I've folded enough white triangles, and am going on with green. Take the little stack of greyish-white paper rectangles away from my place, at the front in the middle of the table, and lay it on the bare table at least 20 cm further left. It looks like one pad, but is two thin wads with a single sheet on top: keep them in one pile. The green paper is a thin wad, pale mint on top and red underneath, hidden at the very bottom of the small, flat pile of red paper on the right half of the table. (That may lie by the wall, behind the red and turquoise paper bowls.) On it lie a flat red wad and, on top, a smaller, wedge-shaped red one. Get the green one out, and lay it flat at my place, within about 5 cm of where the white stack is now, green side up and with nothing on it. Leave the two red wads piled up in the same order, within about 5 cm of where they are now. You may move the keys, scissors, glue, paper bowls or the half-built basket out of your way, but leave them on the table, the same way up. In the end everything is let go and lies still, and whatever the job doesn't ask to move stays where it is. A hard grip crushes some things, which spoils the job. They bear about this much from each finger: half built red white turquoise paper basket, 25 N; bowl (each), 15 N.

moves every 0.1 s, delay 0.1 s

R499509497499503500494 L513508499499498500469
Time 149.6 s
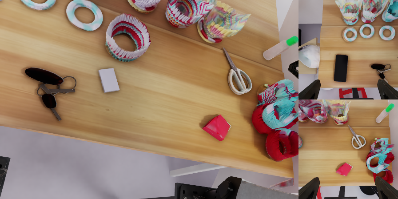C559 R644604318506587549600499491092 L467606335504589546599500490092

R498518494499507501494 L526515498498496500469
R498518494499508501500 L527515498499495500485
R498515493500510500500 L526511496500492500500
R498515493501510500500 L527511496501491501500
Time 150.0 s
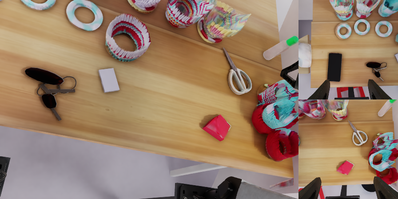C559 R643610316506589545599500487087 L476613335506591541599499489062

R499518492501511500500 L530513497501491501500
R499519492501512500500 L530515497500489501500
R499520492500513501500 L529515497500488501500
R499520492500513501500 L529515498501488501500
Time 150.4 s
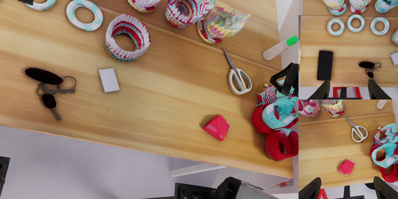C559 R642617314510589544598500479087 L488619333504592538600499493062

R500520492500513500500 L529518500500488501500
R500520492500513500500 L530520501499488501500
R500520493501513500500 L530521502499488501500
R500520493501514500500 L531520501500489501500
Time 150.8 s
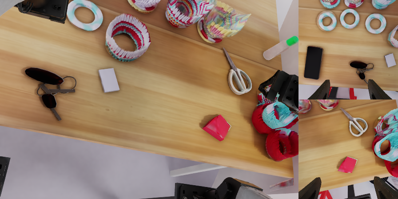C559 R641626311513591540595500469087 L500625331501593536600499500062

R500521492500514500500 L532520501500489501500
R500520493500514500500 L532520501500489501500
R501520493501514500500 L532521502500489501500
R500520493501514500500 L533521501500489500500
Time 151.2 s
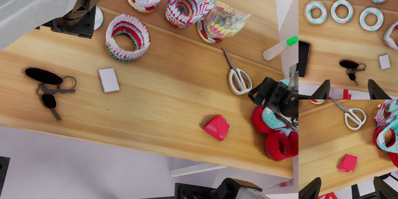C559 R640634308516592536591500458087 L512633330498595532600500506062

R500520493501513500500 L533520502500490500500
R500520494501513500500 L534518502500490500500
R501521494501513500500 L536516503501491500500
R501520494501513500500 L539512505503491498500
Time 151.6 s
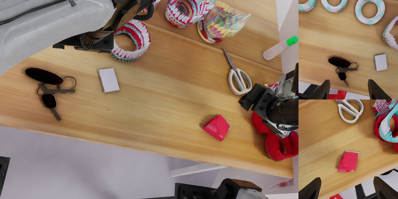C559 R639642305519593532586500449087 L522643327493596526599504514062

R501520494501513499500 L540510506504491497500
R501520495501513499500 L541510507503491498500
R501520496502513499500 L541511507503491498500
R502519497502512499500 L541513506502492498500
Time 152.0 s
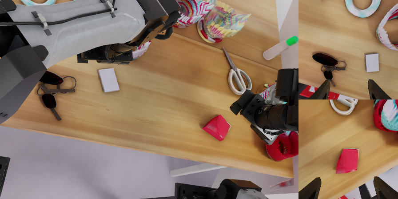C559 R638650303522593528580499440087 L534650326491597523598504520062

R502519497501511499500 L540515504502492498500
R502518498501510499500 L539514504502493497500
R502517499501509499500 L532518504503494497500
R502516499500507499500 L526518504503496497500
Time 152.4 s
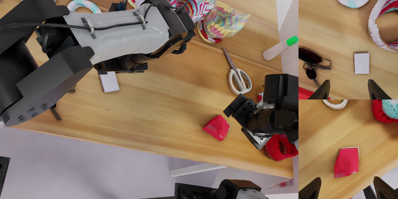C559 R638657302524594526575500433087 L545657326488597521596506526062

R502514500500505499500 L520516504503497497500
R502512500501504499500 L516513503502499498500
R502510501501503498500 L511512501
R502508500500502498500 L508512500
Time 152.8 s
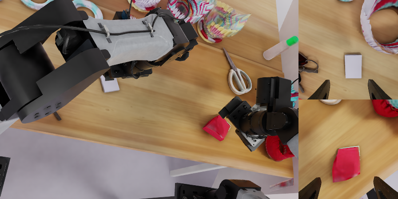C559 R638662301524594525572500430087 L550663327490597522595503530062

R502507501 L506513499
R502506501 L503514498
R502506501 L502514497
R502506501 L502514497
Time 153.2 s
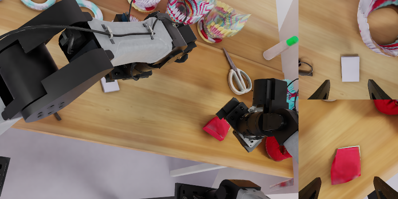C559 R638664301524594524571500430087 L551666327491597523595502530062

R502506501 L503513498
R502504501 L503511497
R502502501 L503508497
R502501502 L503505497
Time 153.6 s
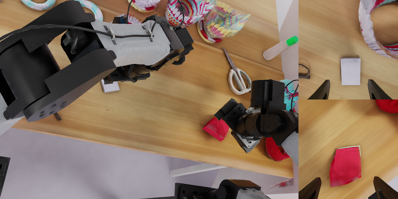C559 R638666301524594524571500430087 L551668327491597523595502530062

R502501502 L503504498
L503504498
L502504499
L500503500
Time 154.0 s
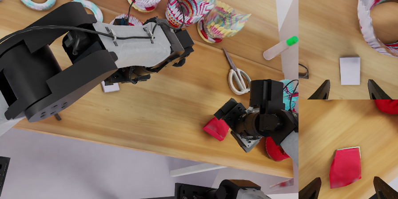C559 R638666301526593524571499429087 L552669326491597523596502529062

hold
hold
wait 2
R498505499 L501504500501499500500
R497511498 L501507500
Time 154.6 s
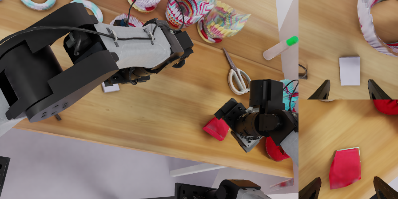C559 R638666301526593525571499429087 L552670326491597523596502529062

R498516497 L500512499
R499518498 L499514500
R500517498 L498513500
R500516498 L498511500
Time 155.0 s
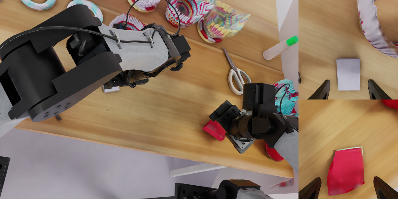C559 R638671301526593525571499429087 L552674326491597523595502530062

R500510498 L499507501
R500508499 L499506501
R500507500 L499505501
R501508499 L499506501
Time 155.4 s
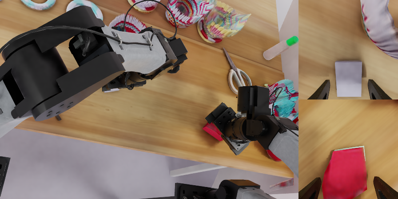C559 R638675301526593525571499429087 L552677326491597523595502530062

R501509498 L499506501
R500506499 L499505500
R501506499 L498504500
R501506500 L499505501
